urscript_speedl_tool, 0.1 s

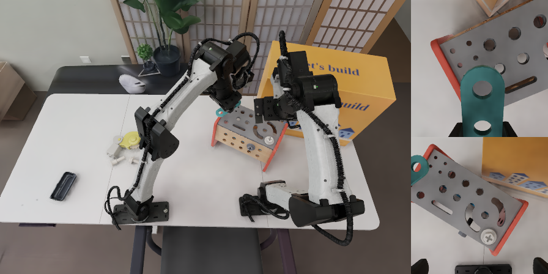R 201 562 408, -1 91 42, 100 -1 5, 94. L 71 630 492, 21 97 11, 60 -4 -80, 34. Camera 862, -1 86 51, 100 1 0

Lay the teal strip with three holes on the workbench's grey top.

speedl(in_tool([0.000, 0.000, 0.000, 0.00, 0.00, 0.00]), a=5) # right
rq_move(0) # right
speedl(in_tool([0.015, 0.072, 0.074, -0.04, -0.10, -0.02]), a=5) # left
rq_move(255) # left
